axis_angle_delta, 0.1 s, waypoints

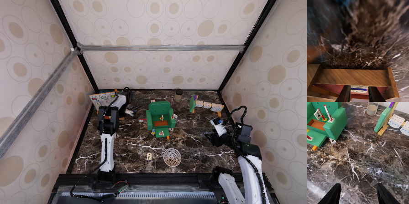R 222 -281 177, 66 34 -67, 47 -88 1, 55. L 453 327 21, 2 40 -91, -99 -9 -6, 29. Camera -123 63 884, 64 -1 -77, -1 -100 1

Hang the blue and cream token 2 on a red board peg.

right position: 0.0 0.0 0.0; rotation: 0.47 0.88 -0.04 0.5; gripper: 5.5
left position: -2.3 -0.6 4.3; rotation: -0.36 -0.65 0.67 6.5; gripper: 0.0
